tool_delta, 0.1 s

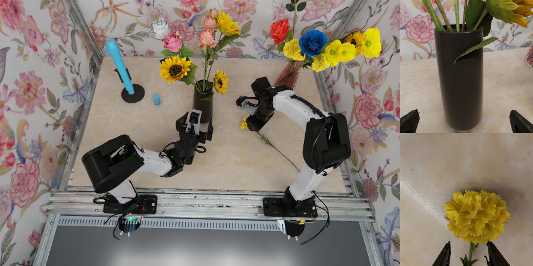R 238 844 480, -9 99 8, 67 0 74, 41. L 1 760 462, 25 11 96, 97 2 -25, 93. Camera 907, 1 89 46, 100 -1 0

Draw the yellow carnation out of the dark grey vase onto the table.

R490495453501498498501 L507496502502502499500
